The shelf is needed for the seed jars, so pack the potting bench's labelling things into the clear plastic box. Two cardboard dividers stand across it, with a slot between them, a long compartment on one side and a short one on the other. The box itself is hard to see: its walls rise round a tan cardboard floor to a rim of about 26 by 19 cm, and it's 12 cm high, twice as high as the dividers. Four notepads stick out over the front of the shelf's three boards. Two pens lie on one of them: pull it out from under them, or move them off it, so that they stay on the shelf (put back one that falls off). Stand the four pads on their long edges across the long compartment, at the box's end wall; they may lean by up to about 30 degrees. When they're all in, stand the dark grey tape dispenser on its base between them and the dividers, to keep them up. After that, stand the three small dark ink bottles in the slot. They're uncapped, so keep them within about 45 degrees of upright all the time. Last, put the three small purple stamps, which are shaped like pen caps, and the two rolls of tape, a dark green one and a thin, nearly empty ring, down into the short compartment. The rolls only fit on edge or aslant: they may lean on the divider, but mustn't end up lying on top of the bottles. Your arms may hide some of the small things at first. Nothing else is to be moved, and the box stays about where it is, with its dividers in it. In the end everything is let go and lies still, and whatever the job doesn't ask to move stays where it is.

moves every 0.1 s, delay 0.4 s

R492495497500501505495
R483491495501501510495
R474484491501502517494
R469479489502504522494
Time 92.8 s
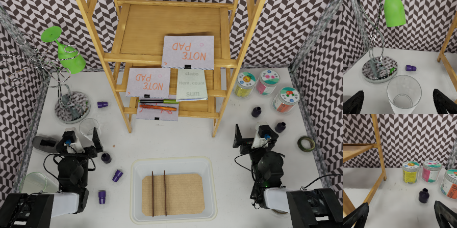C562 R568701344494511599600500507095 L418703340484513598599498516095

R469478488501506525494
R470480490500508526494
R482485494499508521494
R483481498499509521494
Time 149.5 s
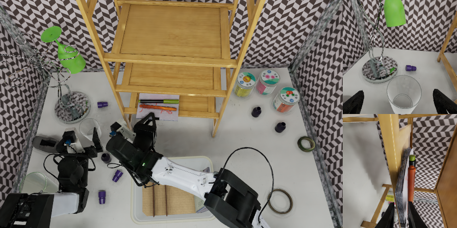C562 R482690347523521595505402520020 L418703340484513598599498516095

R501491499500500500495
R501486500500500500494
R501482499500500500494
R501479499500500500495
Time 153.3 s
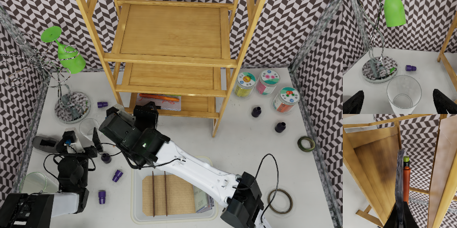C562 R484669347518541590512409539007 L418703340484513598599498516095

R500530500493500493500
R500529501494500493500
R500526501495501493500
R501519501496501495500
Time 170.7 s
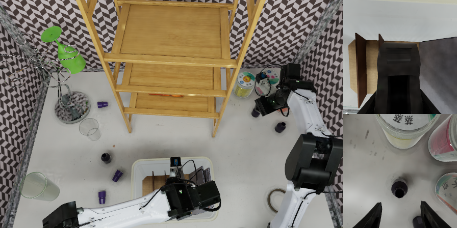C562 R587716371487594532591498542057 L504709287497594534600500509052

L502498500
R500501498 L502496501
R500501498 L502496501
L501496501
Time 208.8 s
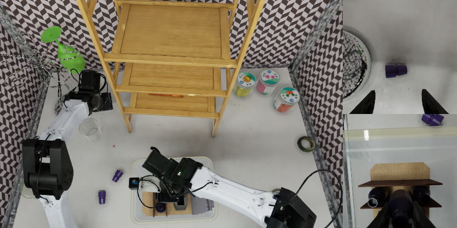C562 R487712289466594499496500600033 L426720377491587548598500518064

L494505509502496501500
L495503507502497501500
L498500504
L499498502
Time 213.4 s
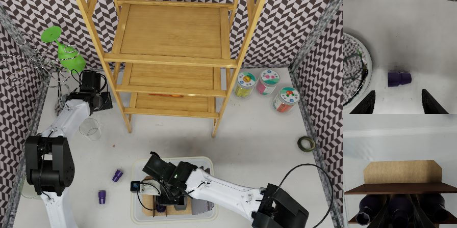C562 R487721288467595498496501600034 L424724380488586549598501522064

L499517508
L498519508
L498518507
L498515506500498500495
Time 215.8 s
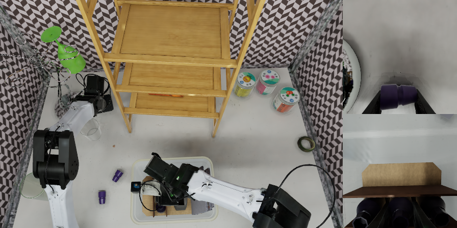C562 R487722288465594498496500600034 L424732383487586549597501524043

R501492500 L511457477501508502500
R501492500 L512458478502509502500
R502481500 L516461468502516503500
R503471501 L522469458501522504500
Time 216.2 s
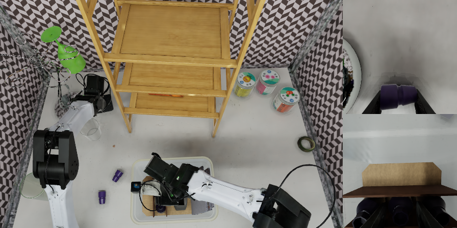C562 R487722288465594498496500600042 L424732382487587548597501524043

R509466506501503501500 L523477449499525504500
R516467510501506502500 L524473453501525504500
R522475512500508500500 L521473462503522503500
R527480513500511499500 L518478461503521502500
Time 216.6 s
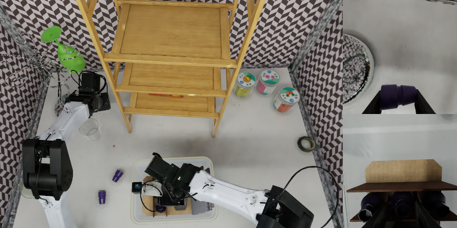C562 R489720287466594498496501600042 L425720376488585552598503518043

R530484514500513499500 L514484458501521502500
R530485515500514499500 L512487457500520502500
R535488517500516499500 L512487457500521502500
R539491518500518498500 L512488454499521502500
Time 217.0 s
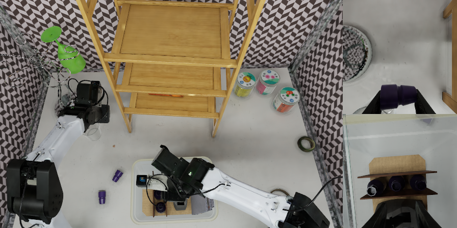C562 R494709291463593502502499600042 L430712361496585553600507497043

R539494517499518497500 L512492454497520502500
R539493518500519498500 L515494455496521503500
R540494519500519498500 L519495456495521504500
R540496518500519498500 L522498456494521504500
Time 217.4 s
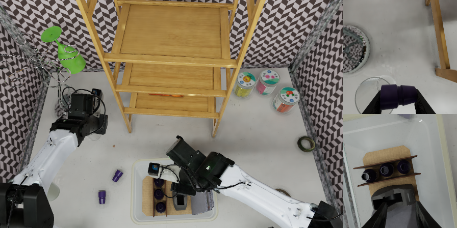C562 R503702296461592508517499599042 L432707349502584554598510481043

R541496519501519497500 L525498456492521505500
R541497519501519498500 L526498456491521506500
R540499519500519498500 L525499458491520506500
R542501519500519498500 L524497459491520506500
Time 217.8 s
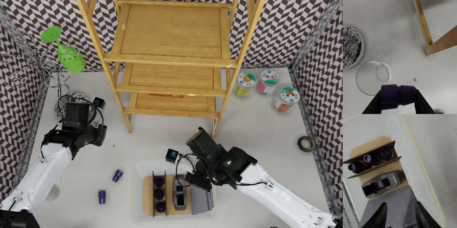C562 R515698302462591516536499593042 L435703339507585552593514466043

R542502520500519498500 L524494461492520507500
R540504518500518498500 L523492464493519507500
R540504518500519498507 L524490465493519507500
R541504519500519499507 L523490465493519508500
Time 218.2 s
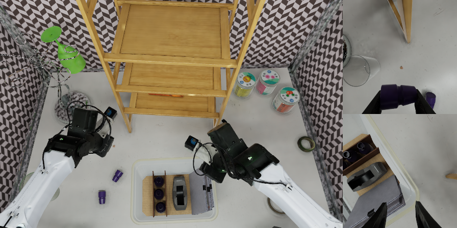C562 R527695308465591524553498585042 L443702329511589544584515449043

R538504518501518499500 L521490467493517508500
R539504519501519499500 L522492466492518509500
R539504520501519500500 L522494464491518510500
R535503520502517500500 L519497467490516509500
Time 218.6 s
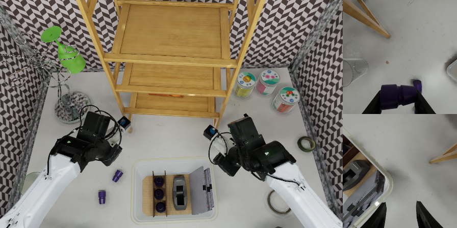C562 R538695313469591529566498575046 L451700322513592537574516435043

R537503521502518500508 L520502465489517511500
R537504521502518500508 L521504463488518512500
R530504518502515500500 L517504468490515510500
R528505518501514500500 L517507466489516511500
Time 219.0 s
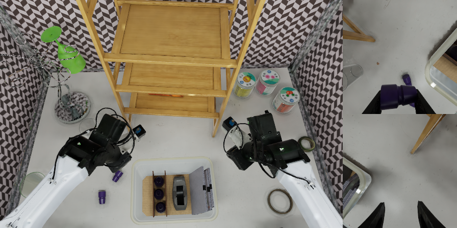C562 R552695319476590536582499558048 L461695314512594530558518421043

R527507519501513500500 L517509464489518513500
R521507516500510500500 L519515461487521515500
R514506513500507500500 L518520459486523516500
R505504509501503499500 L507524463487520516500
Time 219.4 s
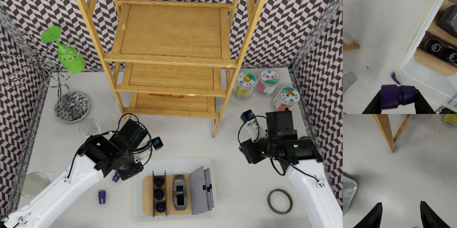C562 R562695323481589541590499544056 L469696307508597521545516412043

R503503509 L499524468489517514500
R502503508 L495521473490514512500
R503504507 L491521477492512510500
R503503506 L489522478492510510500
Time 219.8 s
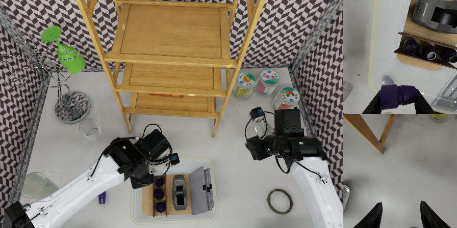C562 R567696325483589542593500538056 L478701298499599511523511403043

R503503505 L488520480493508509500
R502501503 L491517484494507507500
L492515486494506506500
L492515486494506505500
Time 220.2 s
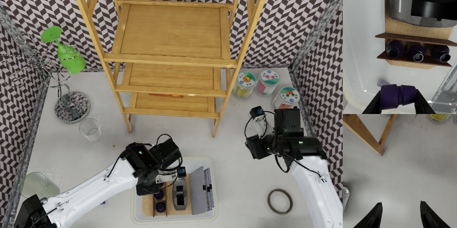C562 R567696327484589543593499537056 L478706293492600506513507401043

L492515485494506505500
L492515484494506506500
L493511486495505505500
L493509487495504504500
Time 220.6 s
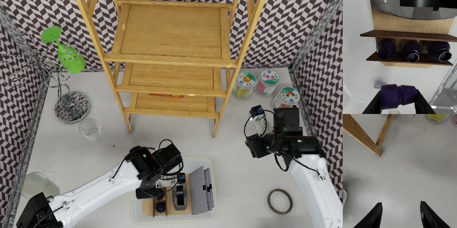C562 R567697327485589543593498536056 L478709292490599505509505401043

L492507488496503504500
L492506488496503504500
L492505488496503504500
L492505488495503504500
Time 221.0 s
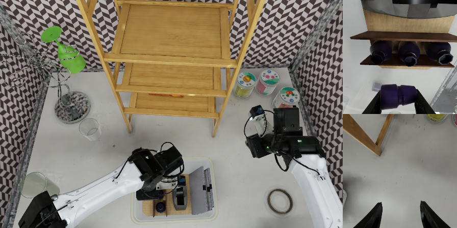C562 R567697327485589543593498536056 L478712291489599504507504400043

L492504490496502504500
L494502492496501503500
L495501494497501502500
L497501496
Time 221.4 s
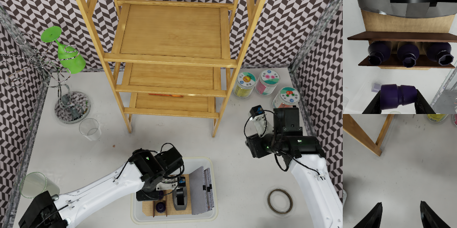C562 R567697327485589543593498536056 L478713290487599503505504400043

L498501497
hold
hold
hold
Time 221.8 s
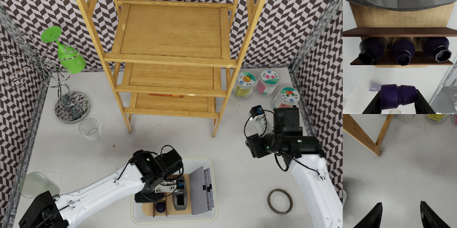C562 R567697327485589543593498536056 L476713289485599501504502400043

hold
hold
hold
hold
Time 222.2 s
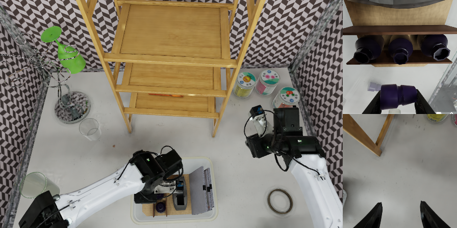C562 R567697327485589543593498536056 L476713288485599500504501400043

L500505500
L500510499
L501514499
L504515502
L506514504
L507513504
L507512505
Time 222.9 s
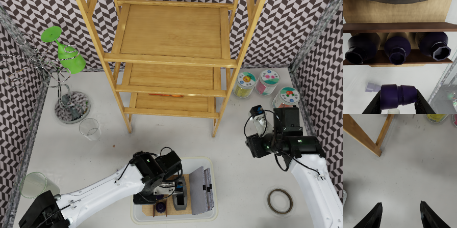C562 R567697327485589543593498536056 L474715287483599499504499400043

L507511505
L507511505
L507510505
L506508504
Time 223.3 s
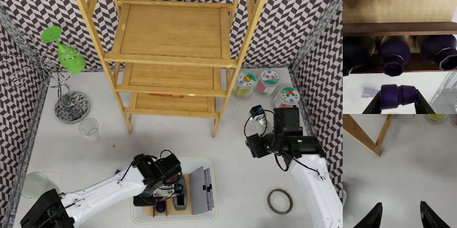C562 R567697327485589543593498536056 L474719287483599499503499400043

L506505504
L505503504
L505502504
L504502503
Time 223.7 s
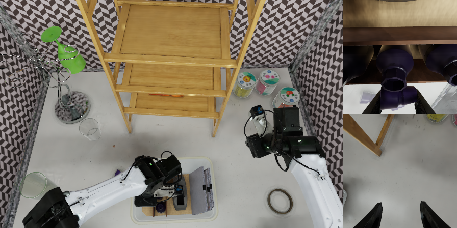C562 R567697327485589543593498536056 L475722287483599499503500400043

L504502503
L503501502
L502501502
hold
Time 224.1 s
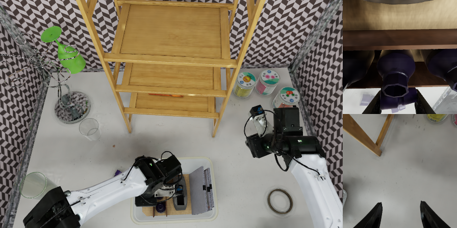C562 R567697327485589543593498536056 L475723287484599500503500400043

hold
hold
hold
L500500500499500500514
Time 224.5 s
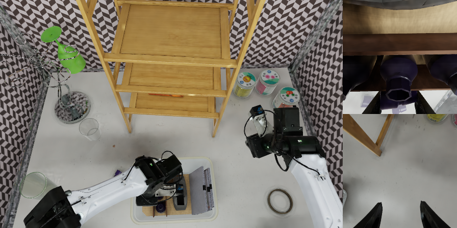C562 R567697327485589543593498536056 L476723288485599500503501400043

L500500500499500500509
hold
hold
hold
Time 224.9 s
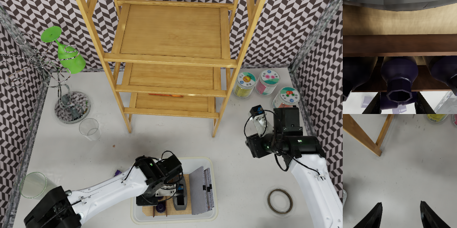C562 R567697327485589543593498536056 L476723288485599500503501400048

hold
hold
L502494500
L504490500
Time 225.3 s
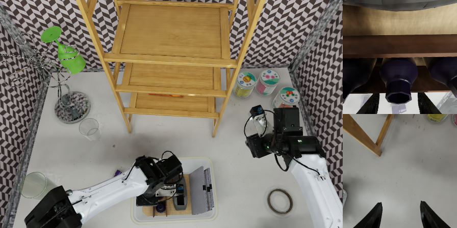C562 R567697327485589543593498536056 L476723288485599500504500400053

L508479500
L512470500
L507461502501495499500
L498456502501490498500
L484455504502483497500
L477451507503478495500
L468454511504475493500
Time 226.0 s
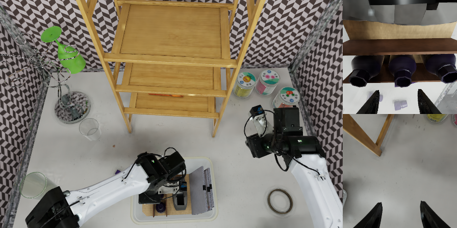C562 R567697327485589543593498536056 L481716290488599501503502400053

L464460512505473492500
L459474512504473492500
L458485512504473492500
L458501511503473493500
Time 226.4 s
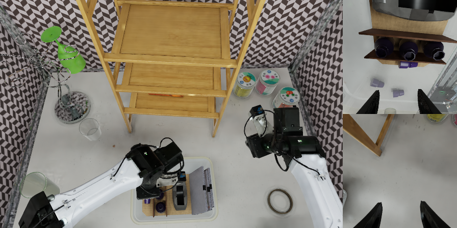C562 R567697327485589543593498536056 L476703293492600502520504402053

L461510513504474492500
L470520516505474491500
L477525520507475490500
L490518518507482491500
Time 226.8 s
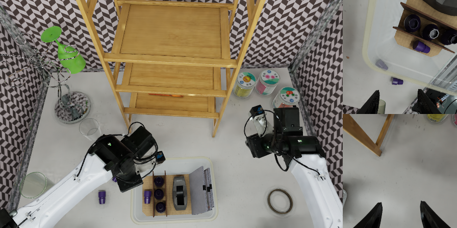C562 R567697327485589543593498536056 L462697297498600504547505412053

L495518519508484492500
L498517519509484492500
L496520518508484492500
L498513515508487493500
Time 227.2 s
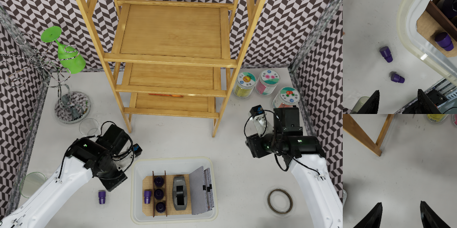C562 R567697327485589543593498536056 L450706298501600504568502426053

L501509516508490494500
L502507515508491495500
L501508513507492495500
L500508511506492496500
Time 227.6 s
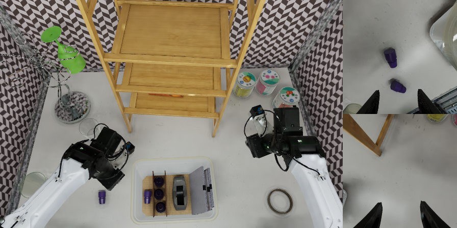C562 R567697327485589543593498536056 L448713300504600506577501436053

L500506510505493496500
L500505510505494497500
L500506509505494497500
L500507508504494497500
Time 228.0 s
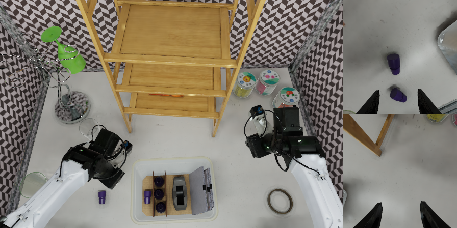C562 R567697327485589543593498536056 L448717302506599510580501441053

L500505508504495497500
L500502508504496498500
L501501507503497498500
L500501505503497499500
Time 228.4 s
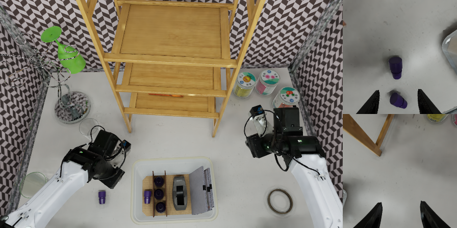C562 R567697327485589543593498536056 L448719303507599512583500444053

L500501504502497499500
L500501504502497499500
L500500504502498499500
L500500503
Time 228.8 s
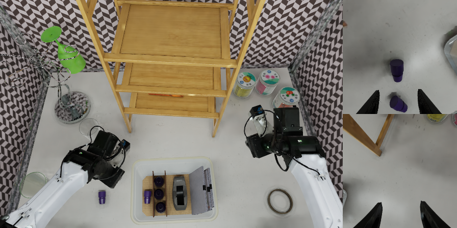C562 R567697327485589543593498536056 L448720304508599513583500445053

hold
hold
hold
hold
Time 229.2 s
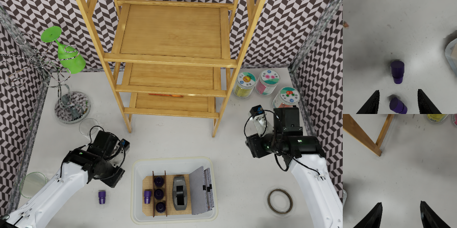C562 R567697327485589543593498536056 L448720305509599514585500447053

hold
L501508502
L502516504501499500500
L502517504
L502518504
L502516505
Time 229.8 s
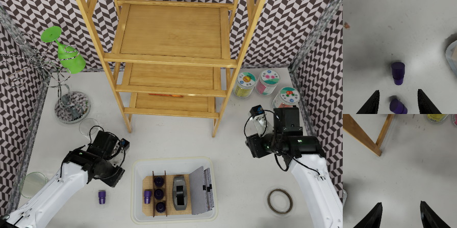C562 R567697327485589543593498536056 L448720305509598515585500447053

L502515505
L502514504
L502511504
L501510504
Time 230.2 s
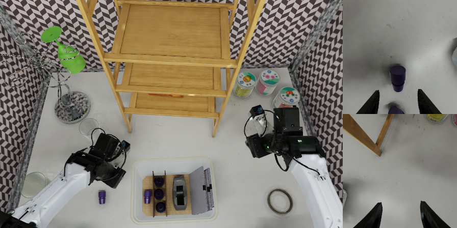C562 R567697327485589543593498536056 L448726305509598515585500448053

L501511503
L501512502
L500510501
L500506502500500501495
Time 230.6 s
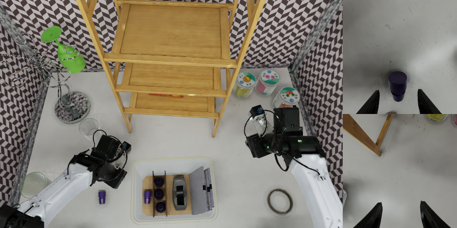C562 R567697327485589543593498536056 L448729306509598516585500448053

L500504502500500501495
L500503501499500501494
L500503500499500501494
L500503500499500501494
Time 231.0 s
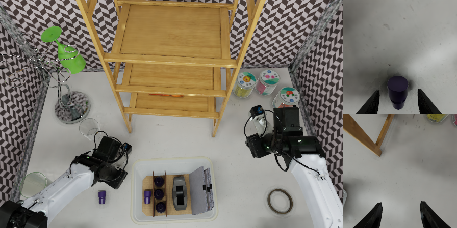C562 R567697327485589543593498536056 L448731306509598516585500448051

L500502501500500501494
L501500501500501501494
L501499501500501500494
L501499501500500500494
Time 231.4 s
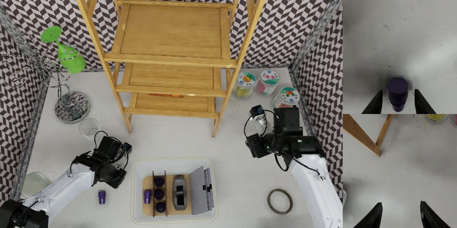C562 R567697327485589543593498536056 L448732306509598515585500448042

L500499501500500500494
L501499501500500500494
L500499501500500500494
L500499501501500500494
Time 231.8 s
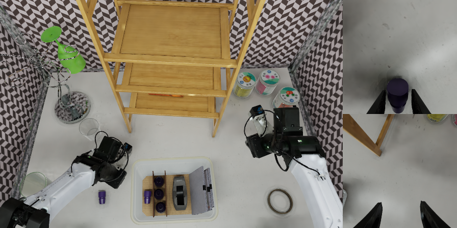C562 R567697327485589543593498536056 L448732306509598515585500448034

L500498502501500500494
L501498501501500500494
L500498501501500500495
L500498501500500500495
